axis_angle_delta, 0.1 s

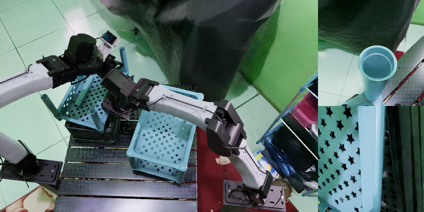R 203 135 139, 11 57 -82, -16 -80 -58, 12. L 359 125 216, 63 -50 -59, -62 -79 0, 42. Camera -216 -87 984, 48 5 -88, 11 -99 0

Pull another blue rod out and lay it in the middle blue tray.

right position: 0.0 -0.2 -0.1; rotation: -0.89 -0.40 -0.22 0.7; gripper: 0.0
left position: 1.4 -1.3 2.0; rotation: -0.52 -0.85 -0.08 5.0; gripper: 4.3
